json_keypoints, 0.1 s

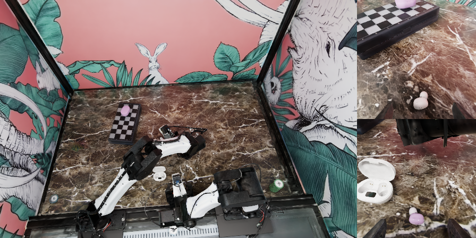R 124 -17 37, 87 14 -48, 17 -99 2, 69. L 351 31 40, 67 57 -47, 65 -76 0, 69. Camera -166 -9 986, 56 -4 -83, -7 -100 -1
{"right": {"points": [19.6, -33.9, 94.7, 116.2, 26.5, 36.4, 131.2, -61.2, 38.2]}, "left": {"points": [271.0, -37.6, 96.8, 380.4, -3.2, 39.8, 322.5, 64.8, 39.8]}}

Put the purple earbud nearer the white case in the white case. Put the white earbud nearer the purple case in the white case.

{"right": {"points": [27.4, -32.2, 87.7, 124.5, 24.8, 29.4, 138.3, -55.8, 30.9]}, "left": {"points": [276.6, -32.4, 89.9, 383.2, 5.1, 32.5, 330.1, 67.5, 33.0]}}
